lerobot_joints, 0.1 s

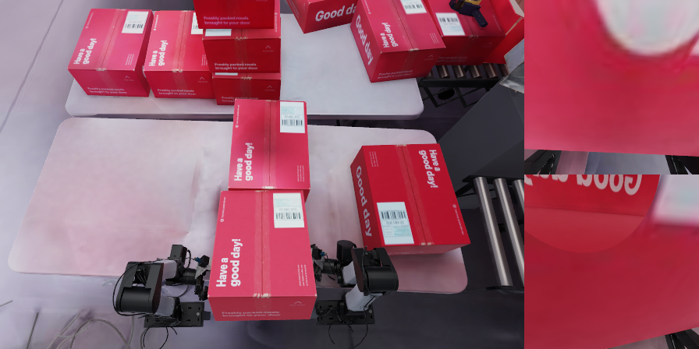R joints 0 102 5 42 -72 -41, 174 -147 39, 17 96 -24, 95 -22 -22, 94. L joints -3 92 14 -22 77 73, 112 139 59, -9 -97 -23, -90 -2 44, 95. Camera -17 0 1248, 42 -1 -91, -1 -100 1
{"right_j1.pos": 0.1, "right_j2.pos": 101.7, "right_j3.pos": 4.6, "right_j4.pos": 41.8, "right_j5.pos": -72.5, "right_j6.pos": -41.1, "right_grip.pos": 100, "left_j1.pos": -3.2, "left_j2.pos": 92.2, "left_j3.pos": 14.5, "left_j4.pos": -22.2, "left_j5.pos": 76.8, "left_j6.pos": 73.4, "left_grip.pos": 100}

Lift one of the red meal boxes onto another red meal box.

{"right_j1.pos": 0.1, "right_j2.pos": 98.2, "right_j3.pos": 6.4, "right_j4.pos": 39.6, "right_j5.pos": -80.9, "right_j6.pos": -38.0, "right_grip.pos": 100, "left_j1.pos": -2.2, "left_j2.pos": 93.1, "left_j3.pos": 17.3, "left_j4.pos": -21.7, "left_j5.pos": 83.3, "left_j6.pos": 73.2, "left_grip.pos": 100}
